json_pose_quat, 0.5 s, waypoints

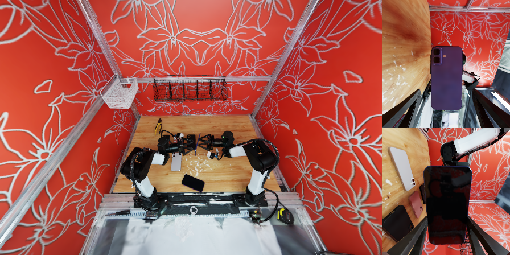R 317 -8 172, 4 100 0, 0 0 100, 71. L 294 54 171, 15 -99 0, 2 0 100, 92. Camera -142 51 867, 65 0 -76, -1 -100 -1
{"right": {"position": [0.317, -0.008, 0.172], "rotation": [0.015, 0.012, 0.708, 0.706], "gripper": 0.071}, "left": {"position": [0.294, 0.054, 0.171], "rotation": [0.704, 0.706, 0.059, 0.047], "gripper": 0.092}}

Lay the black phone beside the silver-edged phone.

{"right": {"position": [0.318, -0.009, 0.171], "rotation": [0.015, 0.017, 0.709, 0.705], "gripper": 0.059}, "left": {"position": [0.281, 0.024, 0.171], "rotation": [0.704, 0.706, 0.060, 0.048], "gripper": 0.094}}
